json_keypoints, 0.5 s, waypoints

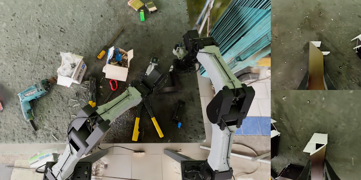R 472 -214 40, -2 20 -98, 14 -97 -20, 24. L 465 -85 28, 66 -21 -72, -29 -96 1, 23. Camera 157 3 751, 29 0 -96, -1 -100 0
{"right": {"points": [474.4, -238.0, 157.1, 469.3, -192.2, 44.1, 475.4, -235.2, 35.1]}, "left": {"points": [386.4, -60.0, 114.7, 459.1, -105.9, 28.2, 471.9, -64.4, 27.9]}}

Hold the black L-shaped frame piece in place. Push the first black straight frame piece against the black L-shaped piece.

{"right": {"points": [474.4, -238.0, 157.1, 471.0, -204.0, 41.6, 473.8, -223.4, 37.5]}, "left": {"points": [373.0, -92.2, 116.5, 454.9, -98.7, 28.5, 454.0, -78.7, 28.4]}}
